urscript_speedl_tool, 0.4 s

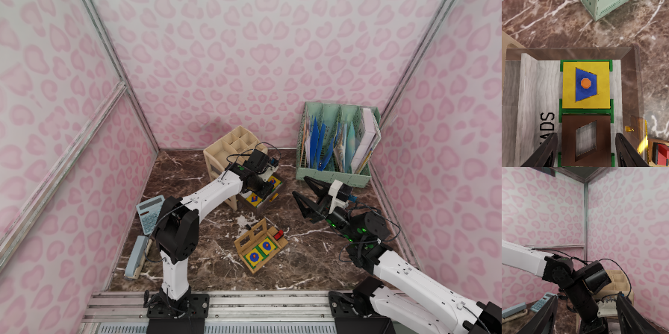R 142 517 353, -74 -33 58, 61 0 79, 63. L 45 737 502, 35 86 37, 73 0 -69, 58. Camera 887, -1 77 64, 100 1 0

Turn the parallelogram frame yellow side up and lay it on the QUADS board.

speedl(in_tool([0.000, 0.000, 0.000, 0.00, 0.00, 0.00]), a=5) # right
rq_move(85) # right
speedl(in_tool([-0.008, 0.003, 0.013, 0.00, 0.00, 0.00]), a=5) # left
rq_move(99) # left
